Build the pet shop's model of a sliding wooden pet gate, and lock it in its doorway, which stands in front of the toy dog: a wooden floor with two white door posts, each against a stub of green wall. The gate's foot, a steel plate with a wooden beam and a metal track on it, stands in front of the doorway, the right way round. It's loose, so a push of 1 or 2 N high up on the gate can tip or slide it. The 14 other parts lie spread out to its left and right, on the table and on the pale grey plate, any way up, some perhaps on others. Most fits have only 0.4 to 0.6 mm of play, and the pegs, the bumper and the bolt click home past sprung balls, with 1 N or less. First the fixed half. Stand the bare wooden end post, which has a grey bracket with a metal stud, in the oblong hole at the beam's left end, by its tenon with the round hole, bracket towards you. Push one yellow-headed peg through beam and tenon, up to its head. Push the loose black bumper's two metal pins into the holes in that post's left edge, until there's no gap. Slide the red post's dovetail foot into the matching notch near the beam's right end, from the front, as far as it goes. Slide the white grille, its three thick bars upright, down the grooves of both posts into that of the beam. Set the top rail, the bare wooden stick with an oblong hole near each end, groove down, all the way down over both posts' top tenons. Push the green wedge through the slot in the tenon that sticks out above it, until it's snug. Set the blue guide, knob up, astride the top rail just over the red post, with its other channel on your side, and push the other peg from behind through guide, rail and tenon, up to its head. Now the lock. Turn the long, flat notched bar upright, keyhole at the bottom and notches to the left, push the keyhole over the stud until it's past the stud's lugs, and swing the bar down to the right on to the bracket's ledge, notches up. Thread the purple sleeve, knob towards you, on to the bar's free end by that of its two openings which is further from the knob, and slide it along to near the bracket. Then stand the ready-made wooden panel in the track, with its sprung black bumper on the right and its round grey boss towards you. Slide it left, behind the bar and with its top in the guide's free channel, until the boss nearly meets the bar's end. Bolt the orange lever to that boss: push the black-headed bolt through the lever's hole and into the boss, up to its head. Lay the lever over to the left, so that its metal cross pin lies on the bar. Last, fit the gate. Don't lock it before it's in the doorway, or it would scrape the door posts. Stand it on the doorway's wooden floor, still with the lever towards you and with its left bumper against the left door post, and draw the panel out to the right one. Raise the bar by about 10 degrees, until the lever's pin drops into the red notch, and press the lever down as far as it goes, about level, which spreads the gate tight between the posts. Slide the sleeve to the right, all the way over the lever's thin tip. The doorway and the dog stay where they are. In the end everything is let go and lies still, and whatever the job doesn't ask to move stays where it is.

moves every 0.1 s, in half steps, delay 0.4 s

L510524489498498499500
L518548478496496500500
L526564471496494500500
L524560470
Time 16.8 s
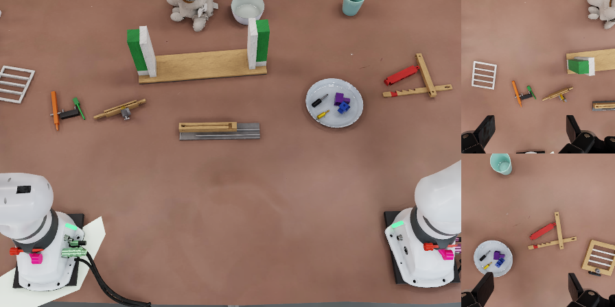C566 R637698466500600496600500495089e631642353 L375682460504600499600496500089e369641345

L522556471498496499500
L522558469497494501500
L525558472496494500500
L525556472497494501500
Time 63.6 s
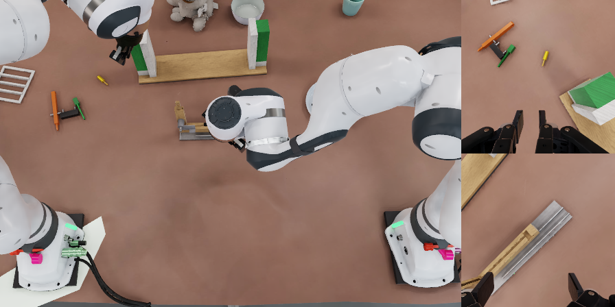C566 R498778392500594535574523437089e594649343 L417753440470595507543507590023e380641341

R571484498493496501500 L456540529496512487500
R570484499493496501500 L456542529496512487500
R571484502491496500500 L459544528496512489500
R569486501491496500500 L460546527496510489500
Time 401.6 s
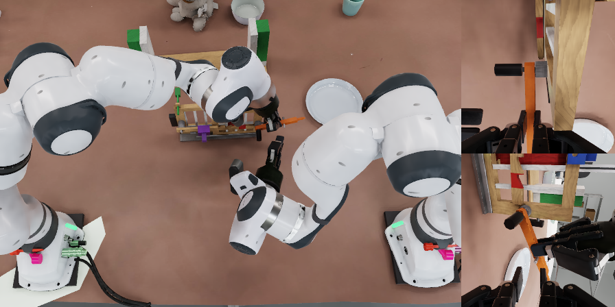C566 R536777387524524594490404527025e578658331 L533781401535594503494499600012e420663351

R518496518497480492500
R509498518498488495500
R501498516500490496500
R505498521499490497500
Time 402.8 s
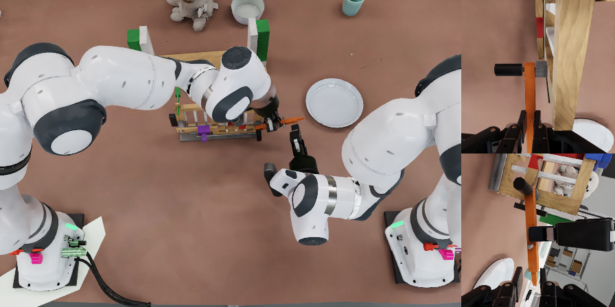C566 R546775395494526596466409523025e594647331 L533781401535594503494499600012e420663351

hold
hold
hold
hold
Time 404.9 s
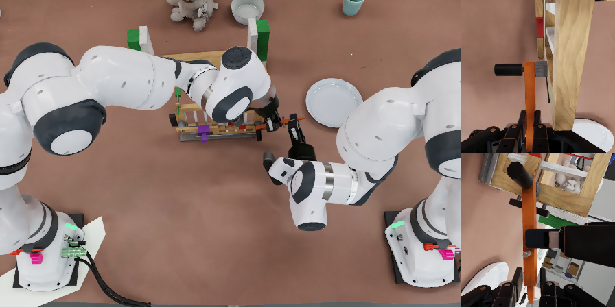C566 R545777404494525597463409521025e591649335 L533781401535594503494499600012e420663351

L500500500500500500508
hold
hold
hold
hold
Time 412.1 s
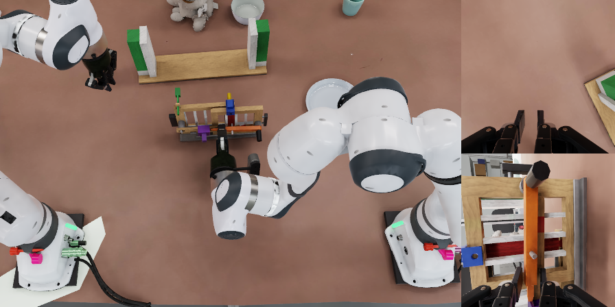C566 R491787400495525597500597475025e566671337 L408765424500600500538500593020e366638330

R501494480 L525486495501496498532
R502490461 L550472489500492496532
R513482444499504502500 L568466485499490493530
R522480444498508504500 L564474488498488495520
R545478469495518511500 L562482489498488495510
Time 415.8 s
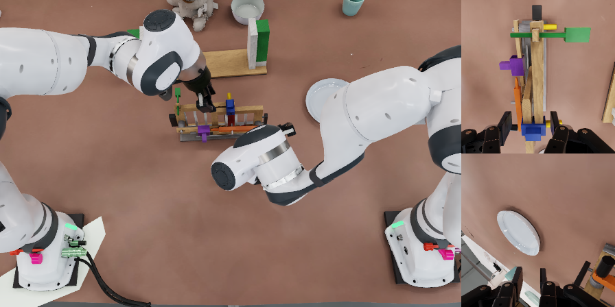C566 R538770393548561563421561502025e593648337 L484760407526597502493499600052e388642338

hold
hold
L506520501
L511536501
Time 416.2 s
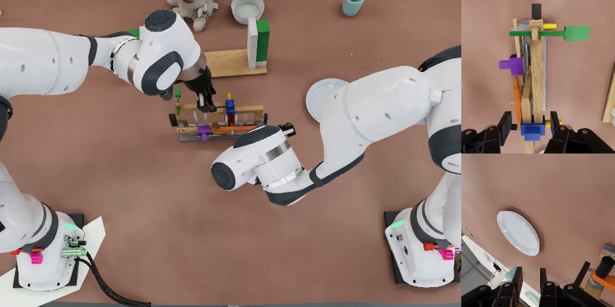C566 R538770393548561562421561502025e593648337 L485761408526597502493499600052e389642339

L513540500
L511528501
L507518499
L506518501
L506518501
L504508500
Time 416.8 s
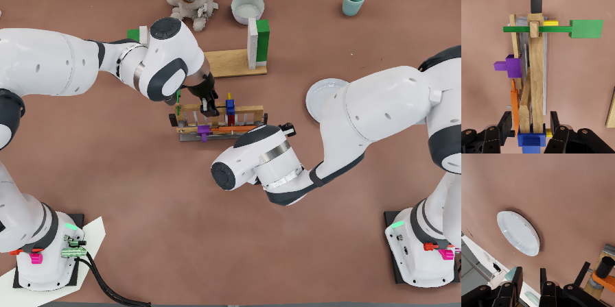C566 R538770393548561562421561502025e593648337 L487767408526597503493499600052e392644341

L503508499
L504510500
L504516500
L504514500
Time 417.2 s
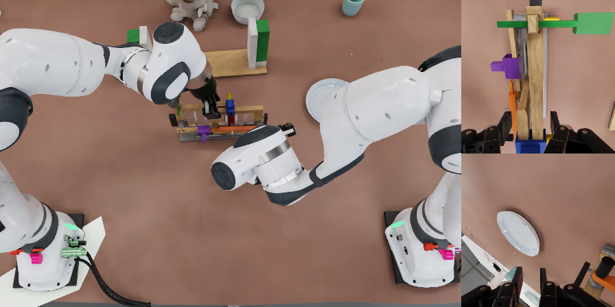C566 R538770393548561562421561502025e593648337 L488771408526597503493499600052e394645342

L503506499
hold
hold
hold
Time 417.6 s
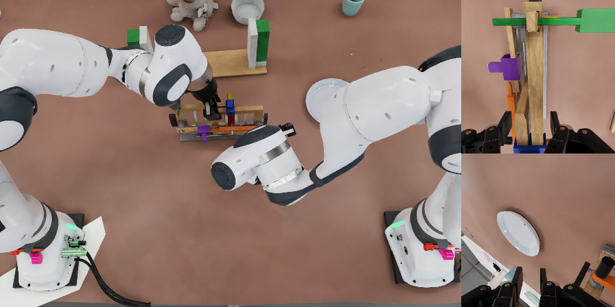C566 R538770393548561562421561502025e593648337 L488773408526597502493499600052e395646343

L501498498500500500460
L500498500500500500460
L500498500500500500460
L498500499500500500461
L498500499500500500467
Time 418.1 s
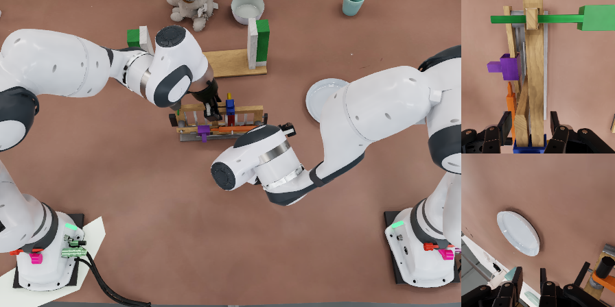C566 R538770393548561562421561502025e593648337 L488773408526597502493499600050e396646343

L498500499500500500467
L498500499500500500467
hold
hold
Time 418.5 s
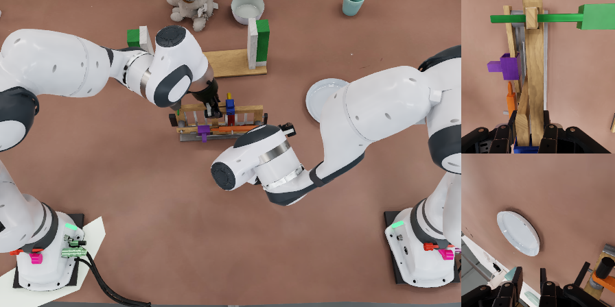C566 R538770393548561562421561502025e593648337 L488773408526597503493499600033e396646343

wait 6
L500490500
L501482498
L502468501
L507456504
L504452518
L498458526
L490476542
L487484552
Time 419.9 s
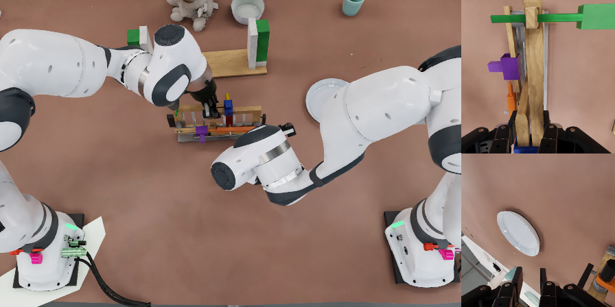C566 R538770393548561562421561502025e593648337 L487770407525597502493500600032e394645342

L488490555
L491490554499498497490
L492488552
L489488553
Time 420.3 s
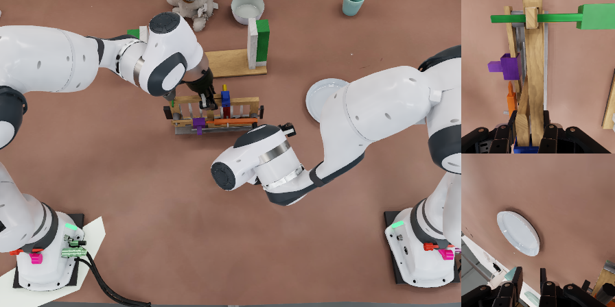C566 R538770393548561562421561502025e593648337 L484767413525597502493500600032e392644342

L491488549
L494490542
L499488533
L504488522
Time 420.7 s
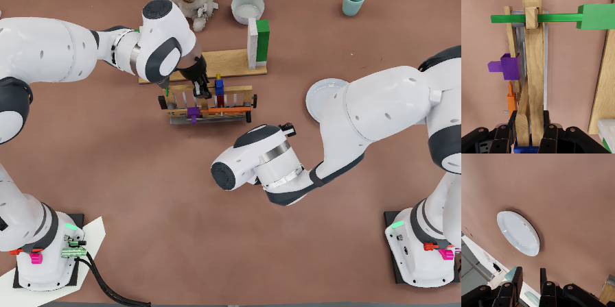C566 R538770393548561562421561502025e593648337 L479767423525597501492501600032e393645346

L505488521
L505488521
L502488523
L501488525
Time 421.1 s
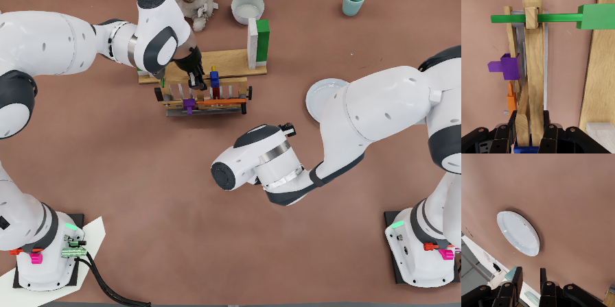C566 R538770393548561562421561502025e593648337 L477767429525597501492501600032e393646348

L503488520
L505488521
L504488518
L506486514
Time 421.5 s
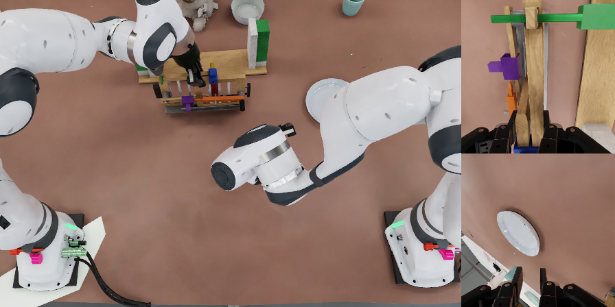C566 R538770393548561562421561502025e593648337 L475768431525597501492501600032e393647349

L509486509
L510486507
L510488507
L509488509
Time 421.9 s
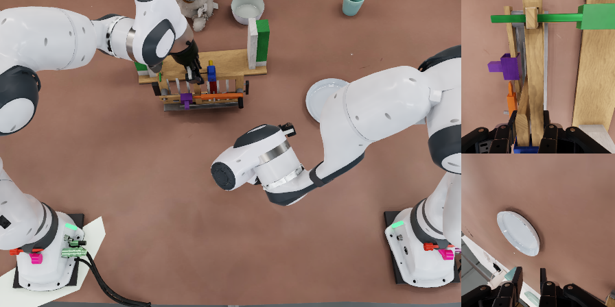C566 R538770393548561562421561502025e593648337 L474768433525597501492501600032e394647350

L508490506
L504496502
hold
hold
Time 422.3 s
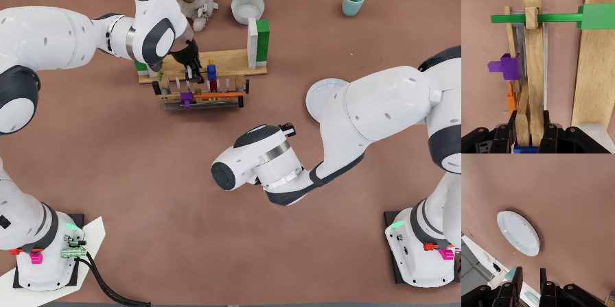C566 R538770393548561562421561502025e593648337 L475767434526597502492500600032e394647350

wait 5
L498504517500498500490
L499508533
L498508548
L498504548
L497498546
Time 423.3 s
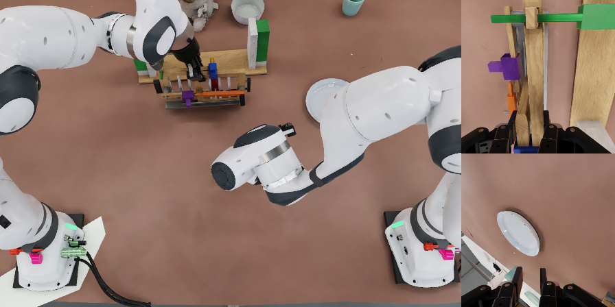C566 R538770393548561562421561502025e593648337 L476766435526596502491500600032e394648351

L496498547
L498502548
L498504548
L497502546
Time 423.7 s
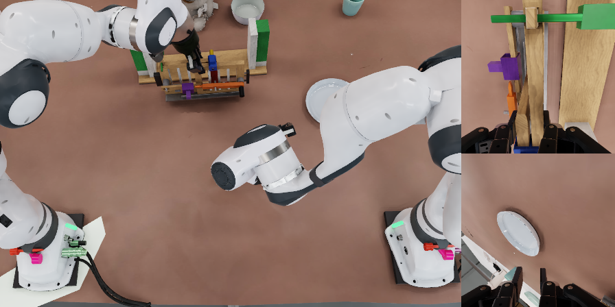C566 R538770393548561562421561502025e593648337 L475767444526596503490500600032e396651356

L496500547
L496500547
L498502548
L499504542
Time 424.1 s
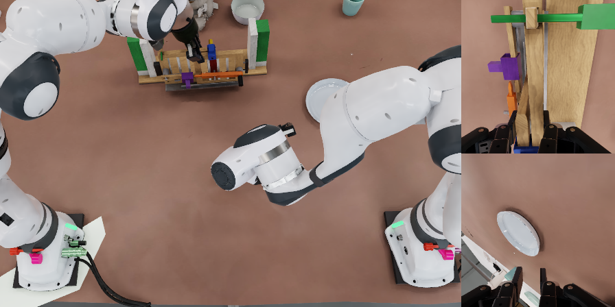C566 R538770393548561562421561502025e593648337 L474767454526596503490500600032e398654361

L498502535
L499500529
L499500515
L498504513
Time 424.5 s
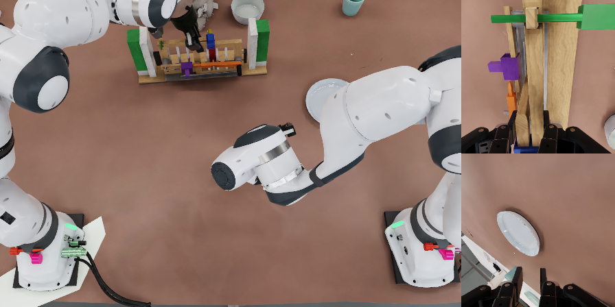C566 R538770393548561562421561502025e593648337 L473767464526596503490500600032e400658366

L497506510
L495506515
L495504513
L495506511
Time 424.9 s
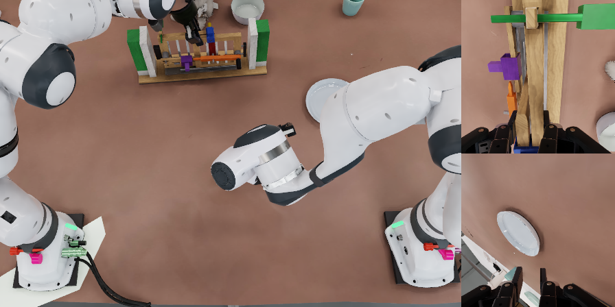C566 R538770393548561562421561502025e593648337 L473767468526596502490500600032e401661369

L494508508
L494508508
L496504504
L500500500
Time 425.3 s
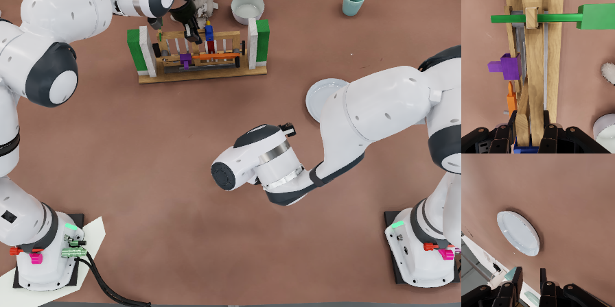C566 R538770393548561562421561502025e593648337 L472768471526596502491500600032e401662370

hold
hold
hold
hold
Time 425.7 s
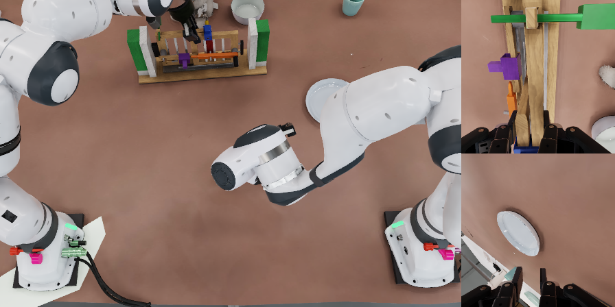C566 R538770393548561562421561502025e593648337 L471769472526596502491500600032e401663371

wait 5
L498502499499498502490
L496504498
L496506498
L494506499
L496506500
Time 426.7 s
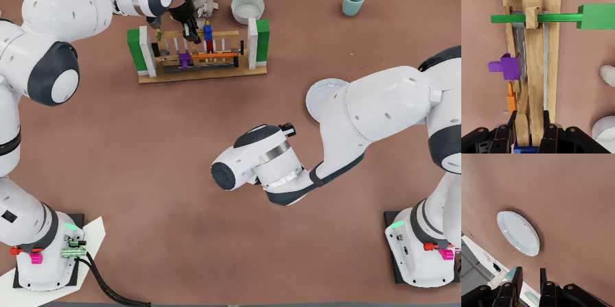C566 R538770393548561562421561502025e593648337 L471769472526597502490501600032e401663371

L497506501
L498508499
L498510499
L497510501
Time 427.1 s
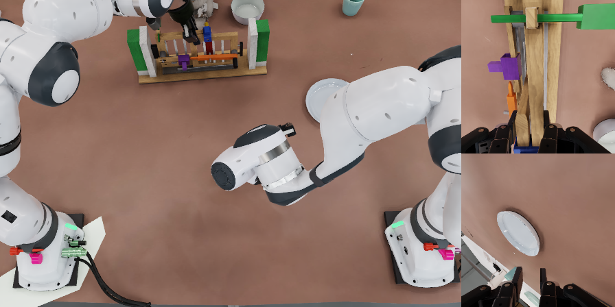C566 R538770393548561562421561502025e593648337 L470770471525597502490501599032e401663371

L497510501
L497510501
L497510501
L497510501
L497510501
L497510501
L497510501
L497510501
L497510501
L497510501
L497510501
L497510501
L497510501499500502517
L497510501499500502517
L497510501499500502517
L500506500499500502511
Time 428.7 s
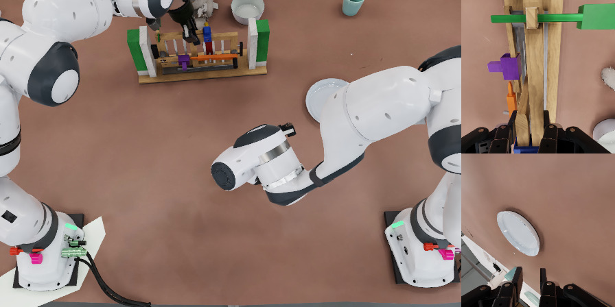C566 R538770393548561562421561502025e593648337 L470770471526597502490501599032e401663371

hold
L500498496
hold
hold
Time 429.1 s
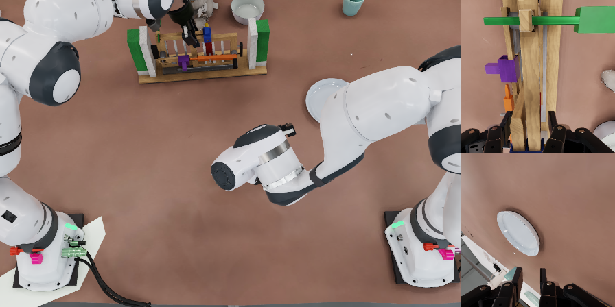C566 R538770393548561562421561502025e593648337 L470772472525597502490501599049e401664372

hold
hold
hold
hold
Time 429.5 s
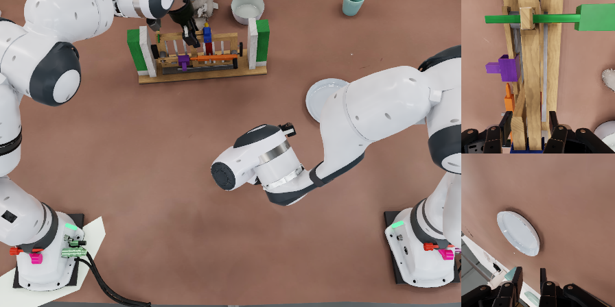C566 R538770393548561562421561502025e593648337 L470772471525597501490501599049e401663371

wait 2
R496490507502512510500 L496476500
R492482516506526519500 L492452498
R488474523507530521500 L486436497
R489476521507528521500 L483442498
R491480518507528521500 L485460495504512506500
R494478521507530521500 L488466489508524511500
R495476522507530521500 L494478486511528514500
R497476519508530520500 L495492484511530514500
